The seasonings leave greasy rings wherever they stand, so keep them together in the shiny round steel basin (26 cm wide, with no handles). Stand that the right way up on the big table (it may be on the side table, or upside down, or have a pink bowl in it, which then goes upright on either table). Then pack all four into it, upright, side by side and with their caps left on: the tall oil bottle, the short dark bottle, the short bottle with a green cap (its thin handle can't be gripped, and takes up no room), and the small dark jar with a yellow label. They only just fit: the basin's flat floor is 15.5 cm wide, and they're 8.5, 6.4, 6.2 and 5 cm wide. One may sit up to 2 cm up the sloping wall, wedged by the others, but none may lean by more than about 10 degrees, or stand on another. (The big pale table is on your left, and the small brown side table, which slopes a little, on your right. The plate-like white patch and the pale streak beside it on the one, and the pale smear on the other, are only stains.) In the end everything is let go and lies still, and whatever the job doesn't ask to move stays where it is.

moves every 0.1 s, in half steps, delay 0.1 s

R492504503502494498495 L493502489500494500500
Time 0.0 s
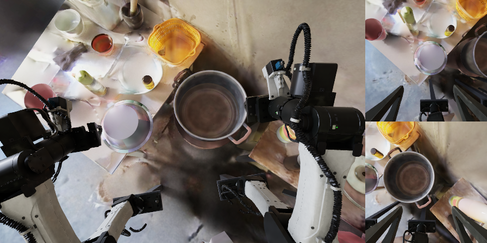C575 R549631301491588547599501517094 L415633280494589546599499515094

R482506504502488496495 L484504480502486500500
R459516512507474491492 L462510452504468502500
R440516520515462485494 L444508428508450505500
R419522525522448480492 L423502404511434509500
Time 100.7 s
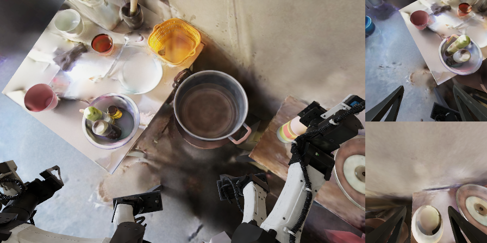C575 R609648298564549560571494430080 L381640247470577555587498550093

R492480497506496497500
R492480497506496497500
R492480497506496497500
R492480497506496497500
R492480497506496497500
R492480497504496496500
R494480497504496496500
R498486498
R498490498
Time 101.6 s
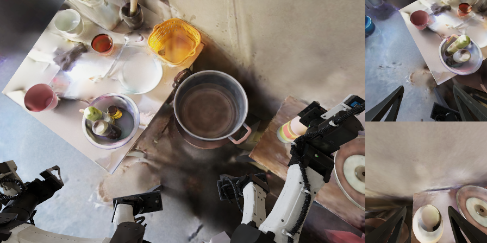C575 R609647298563547561572494431080 L381640247470577555587498550093

R500490498
R500490498
R500490498
R500490496
R500490496
R500492498
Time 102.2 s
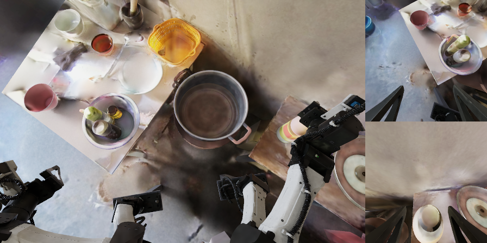C575 R609647298563547562572494431080 L381640247470577555587498550093

R498492498
R498492498
R498492498
R498492498502500500460
R498492498502500500460
R500494498502500500460
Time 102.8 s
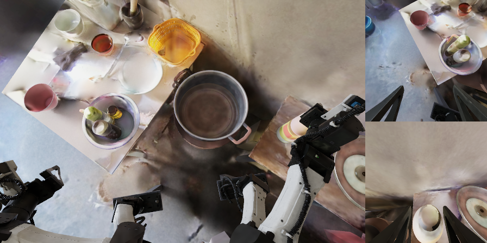C575 R609647298563547562572494431051 L381640247470577555587498550093

R500494498502500500460
R498494500500500500468
R498494500500500500468
R498494500500500500468
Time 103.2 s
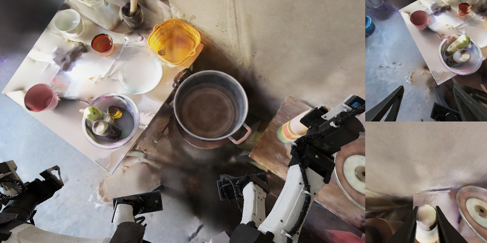C575 R609646298563547562572494431033 L381640247470577555587498550093

R500476500504500496490
R502458502507500495490
R502428502511500491490
R502396502513500487490
R504366504517502486490
R505336507524502480490
R509350511526502478490
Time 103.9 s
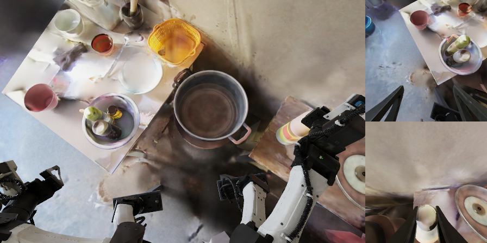C575 R608642297562549561572494431033 L381640247470577555587498550093

R509360507526502478490
R508374505522502482490
R506384503520502484490
R506388505520502484490
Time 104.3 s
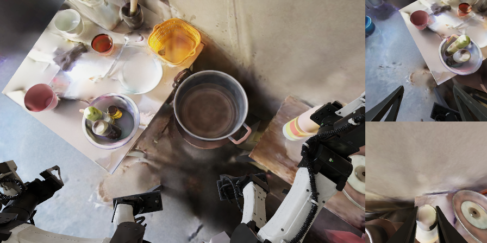C575 R608632297563545563572495431033 L381640247470577555587498550093

R506402505520502484490
R505414507520502484490
R505420507520502484490
R507418507520502484490
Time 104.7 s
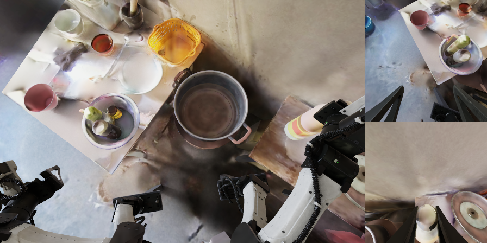C575 R608629297564544563572495431033 L381640247470577555587498550093

R510418505520502484490
R507416507520502484490
R507416507520502482490
R507414507522502482490
R509412507522502482490
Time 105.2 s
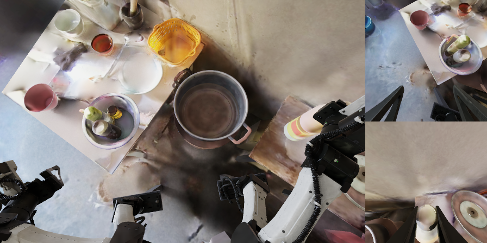C575 R608629297563545563572495431033 L381640247470577555587498550093

R507412507522502482490
R507412509522502482490
R507412509522502482490
R507412507522502482490
R509412507522502482490
R509412507522502482490
R507412507522502482490
R507412509522502482490
R507412509522502482490
R507412507522502482490
R509412507522502482490
R509412507522502482490
R507412507522502482490
R507412509522502482490
R507412509522502482490
R507412507522502482490
R509412507522502482490
R509412507522502482490
R507412507522502482490
R507412509522502482490
R507412509522502482490
R507412507522502482490
R509412507522502482490
R509412507522502482490
R507412507522502482490
R500500500500500500490
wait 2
R504480504507500495490
R507462507511500491490
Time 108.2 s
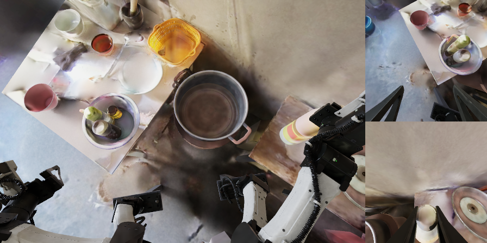C575 R607634296561551560572494431033 L381640247470577555587498550093

R507458509513500489490
R507458509513500489490
R509458509513502489490
R509458509513502489490
R503442508515500487490
R497426510517498486490
R485392509524494484490
R473358508530492481490
R451324505536486477490
